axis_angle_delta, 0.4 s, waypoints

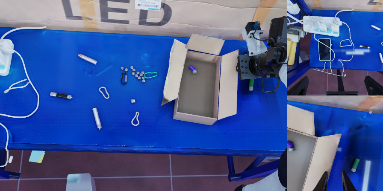R 390 -364 103, 38 5 -92, 11 -99 -1, 26. L 274 353 296, 44 0 -90, 0 -100 0, 95. Camera 0 -1 853, 37 -9 -92, -3 -100 8

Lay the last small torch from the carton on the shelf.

right position: 2.3 10.2 -0.1; rotation: 0.04 -0.16 0.99 23.3
left position: 0.0 0.0 0.0
